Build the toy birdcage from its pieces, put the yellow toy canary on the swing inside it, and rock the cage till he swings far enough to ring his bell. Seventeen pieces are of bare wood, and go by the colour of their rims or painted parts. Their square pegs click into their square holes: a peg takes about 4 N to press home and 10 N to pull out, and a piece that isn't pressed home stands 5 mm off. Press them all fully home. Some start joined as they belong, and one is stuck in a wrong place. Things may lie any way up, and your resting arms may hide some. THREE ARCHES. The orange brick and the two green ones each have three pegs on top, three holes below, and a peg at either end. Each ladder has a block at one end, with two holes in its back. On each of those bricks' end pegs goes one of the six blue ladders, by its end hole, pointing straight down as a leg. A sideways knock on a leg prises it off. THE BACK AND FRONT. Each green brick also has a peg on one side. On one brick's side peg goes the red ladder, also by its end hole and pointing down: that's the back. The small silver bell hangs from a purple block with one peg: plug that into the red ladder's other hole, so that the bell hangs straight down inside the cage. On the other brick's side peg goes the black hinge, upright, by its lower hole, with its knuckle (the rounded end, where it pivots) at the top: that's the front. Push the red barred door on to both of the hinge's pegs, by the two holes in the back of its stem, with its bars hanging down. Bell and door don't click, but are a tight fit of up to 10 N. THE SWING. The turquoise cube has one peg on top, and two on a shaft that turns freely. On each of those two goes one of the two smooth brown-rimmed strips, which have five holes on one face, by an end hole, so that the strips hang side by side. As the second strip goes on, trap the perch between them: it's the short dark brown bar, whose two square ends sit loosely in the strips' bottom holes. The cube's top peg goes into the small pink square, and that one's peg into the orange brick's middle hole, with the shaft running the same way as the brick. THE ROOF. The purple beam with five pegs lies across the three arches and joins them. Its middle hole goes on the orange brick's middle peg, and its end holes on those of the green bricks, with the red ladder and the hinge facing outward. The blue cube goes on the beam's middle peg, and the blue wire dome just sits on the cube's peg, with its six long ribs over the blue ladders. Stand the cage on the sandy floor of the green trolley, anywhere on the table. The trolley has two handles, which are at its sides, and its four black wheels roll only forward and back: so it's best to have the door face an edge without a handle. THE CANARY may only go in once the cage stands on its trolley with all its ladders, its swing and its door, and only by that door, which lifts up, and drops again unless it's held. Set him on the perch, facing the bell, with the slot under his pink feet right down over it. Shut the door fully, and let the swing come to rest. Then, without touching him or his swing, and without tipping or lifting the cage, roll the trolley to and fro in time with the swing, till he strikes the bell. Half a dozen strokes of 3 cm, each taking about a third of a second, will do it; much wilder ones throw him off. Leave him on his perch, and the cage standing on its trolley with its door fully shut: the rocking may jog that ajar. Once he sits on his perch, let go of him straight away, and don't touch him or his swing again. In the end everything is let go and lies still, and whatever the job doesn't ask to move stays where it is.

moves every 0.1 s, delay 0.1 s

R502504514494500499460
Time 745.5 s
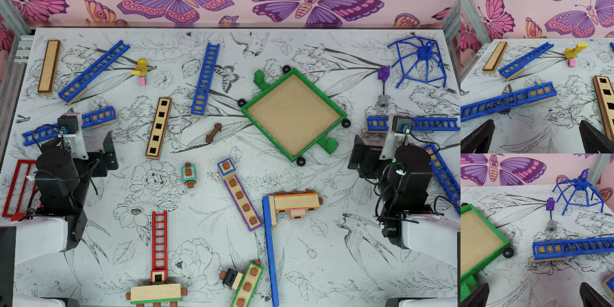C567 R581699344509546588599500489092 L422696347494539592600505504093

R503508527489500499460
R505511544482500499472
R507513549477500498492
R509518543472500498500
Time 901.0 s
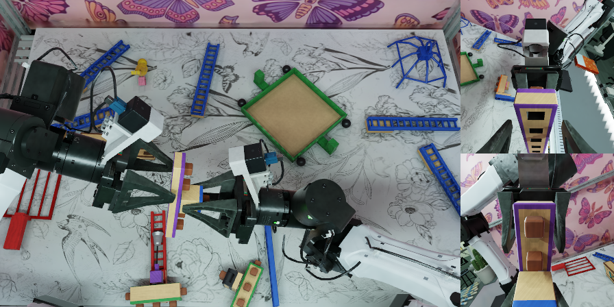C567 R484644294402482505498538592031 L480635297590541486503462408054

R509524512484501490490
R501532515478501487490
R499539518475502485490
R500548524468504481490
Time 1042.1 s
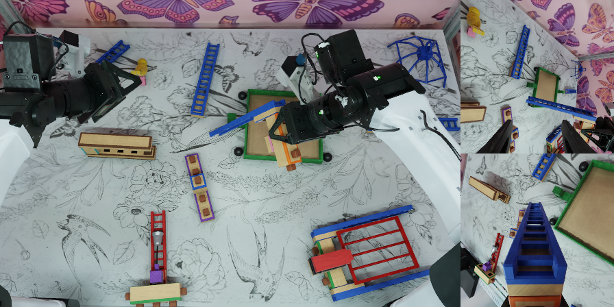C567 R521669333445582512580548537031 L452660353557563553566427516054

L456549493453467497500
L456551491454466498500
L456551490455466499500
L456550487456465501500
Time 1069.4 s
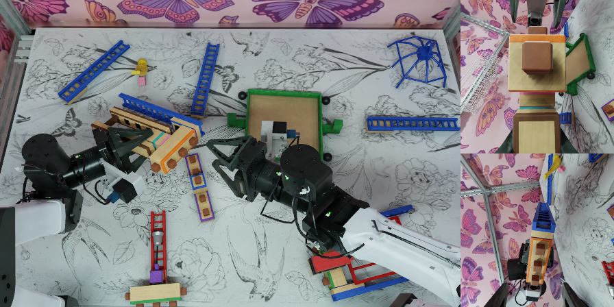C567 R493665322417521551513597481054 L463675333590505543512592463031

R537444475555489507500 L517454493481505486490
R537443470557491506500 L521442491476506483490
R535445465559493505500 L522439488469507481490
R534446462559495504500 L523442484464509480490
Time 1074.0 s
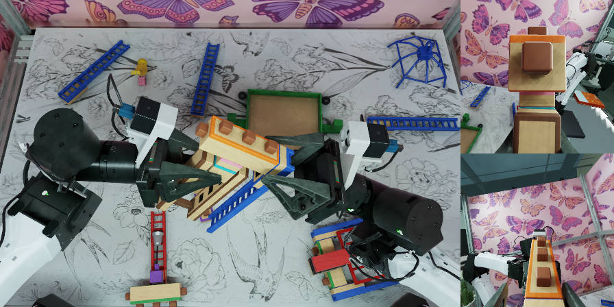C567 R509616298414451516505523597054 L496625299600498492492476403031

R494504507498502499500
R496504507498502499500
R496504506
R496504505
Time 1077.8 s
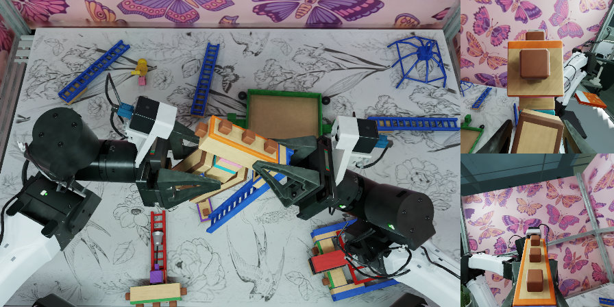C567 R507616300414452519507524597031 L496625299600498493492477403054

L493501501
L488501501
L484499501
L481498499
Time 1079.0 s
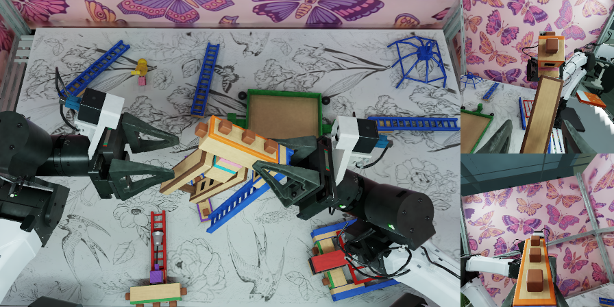C567 R507616300414452519507524597031 L480626304600496497496474403054

L502494547478485494500
L511501559473479496500
L514506567472473498500
L514523567470471505500
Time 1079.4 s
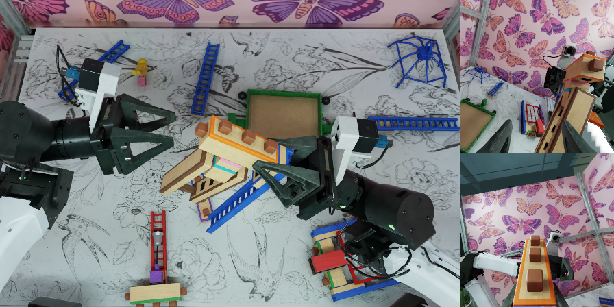C567 R507616300414452519507524597031 L480627317599494510506454411054

L513539565469470511500
L509553558471470519500
L505563551473472525500
L499570543476474531500
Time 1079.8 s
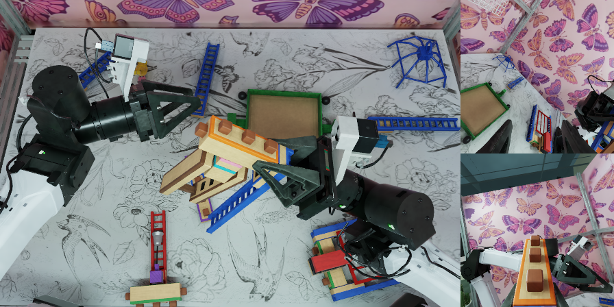C567 R507616300414452519507524597031 L486638334593511534532432434054

L494574537477476535500
L489576533480479539500
L485575530482481542500
L481572532485484543500
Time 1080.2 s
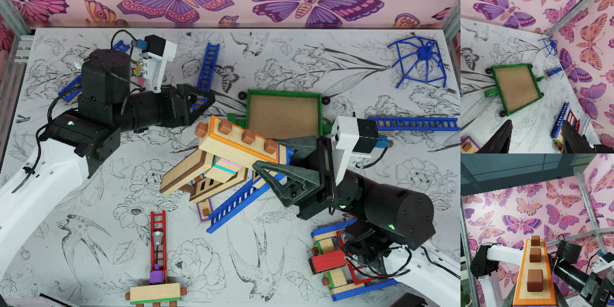C567 R507616300414452519507524597031 L488659346574548546566436461054

L478569534487486544500
L477565537490489542500
L477561538492490540500
L477559534494493538500
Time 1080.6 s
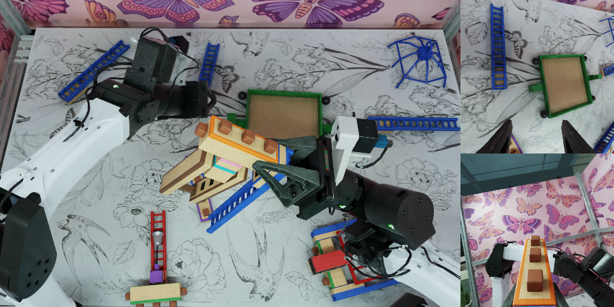C567 R507617300414453519507524597031 L485681359543578545590463478054

L477557531495494537500
L481550524496497529500
L485544520498499521500
L489525510499500514500
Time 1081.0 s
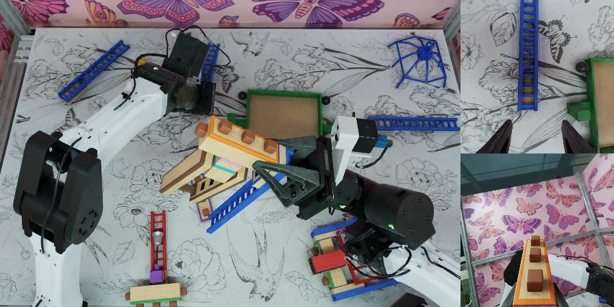C567 R507617300414453519507524597031 L482701369515590542598490484054

L493509506500500509500
L496496505502501505500
L498493505502501503500
L498496502501501503500
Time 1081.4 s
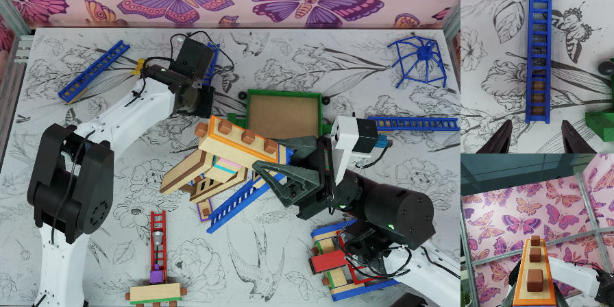C567 R507617300414453519507524597031 L480706370509591541599497485054

L499496502501501503500
L499497502
L499498501
hold
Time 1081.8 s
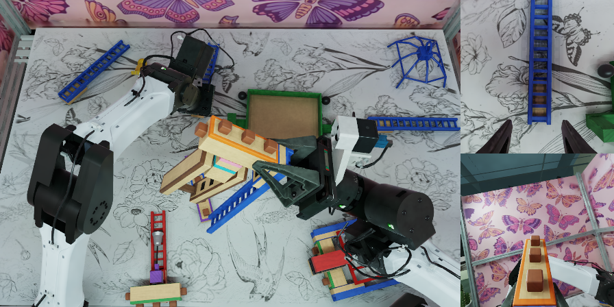C567 R507617300414453519507524597031 L479704372508590542599499484054

L500503497
L501503498
L501502499
L500502499
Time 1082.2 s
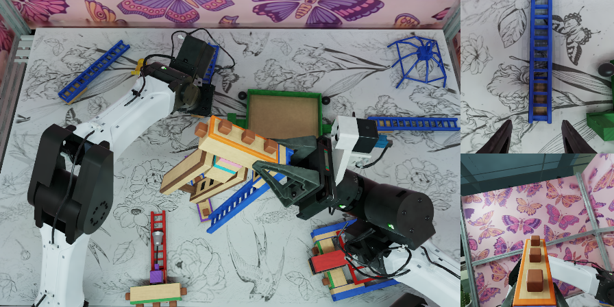C567 R507617300414453519507524597031 L479704371507590542599500484054

hold
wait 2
L501509504
L502516507
L503520509
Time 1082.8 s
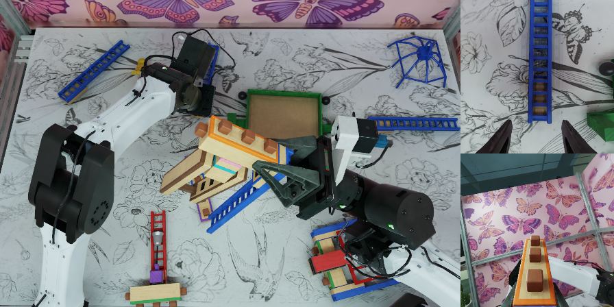C567 R507617300414453519507524597031 L479706371507591541599500483054

L503516511
L504509512502500498500
L504501512504500497500
L503499512504500497500
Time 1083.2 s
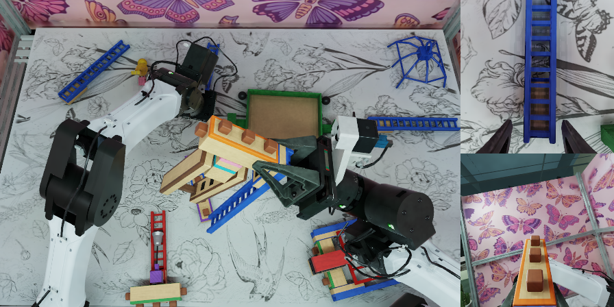C567 R507617300414453519507524597031 L480713372505592539599501483054

L502501510503500498500
L501504510
L501506510
L501504509
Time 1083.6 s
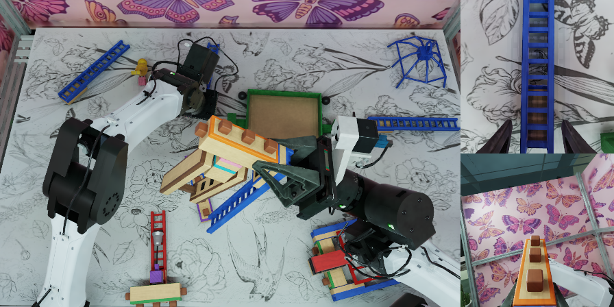C567 R507617300414453519507524597031 L481714373506591540599501483054

L501501508
L501498507502500498500
L501496507502500498500
L501496506502500498500
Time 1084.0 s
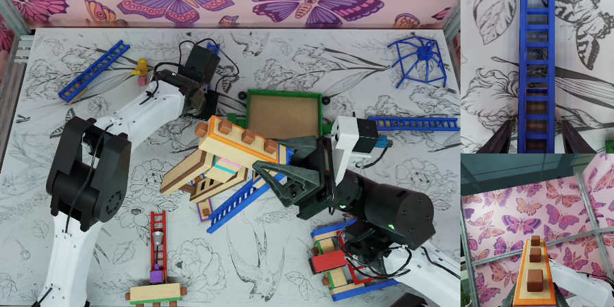C567 R507617300414453519507524597031 L481716374506592540599501483054

L501497506
L500498505
L501498504
L501498503
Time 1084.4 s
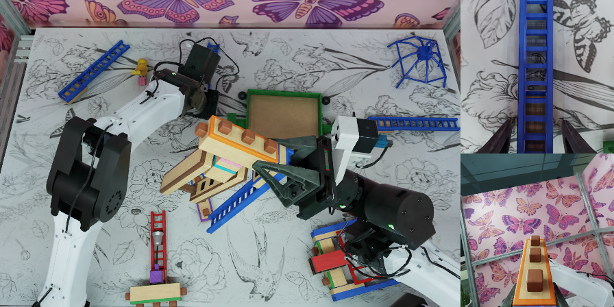C567 R507617300414453519507524597031 L481715375506591541598501483054

L500499502
hold
hold
hold
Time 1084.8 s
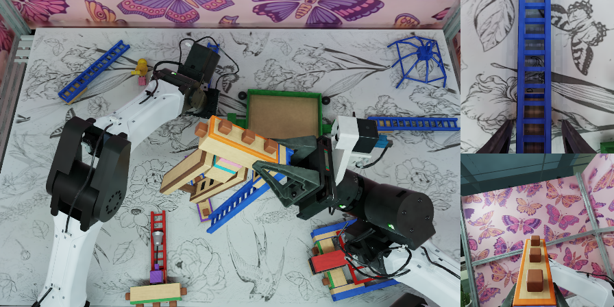C567 R507617300414453519507524597031 L481715375508591541598500483054

hold
hold
L500500500500500500460
L500500500500500500460
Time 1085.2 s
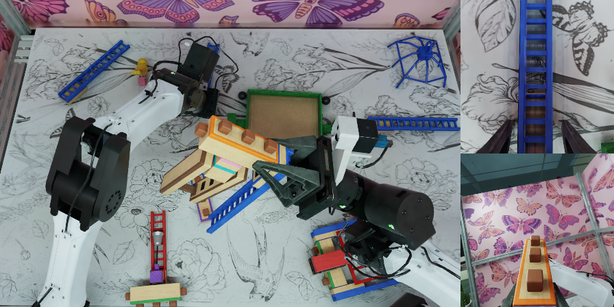C567 R507617300414453519507524597031 L481715375508591541599500483045

L500500500500500500464
L500500500500500500470
L500500500500500500470
L500500500500500500470
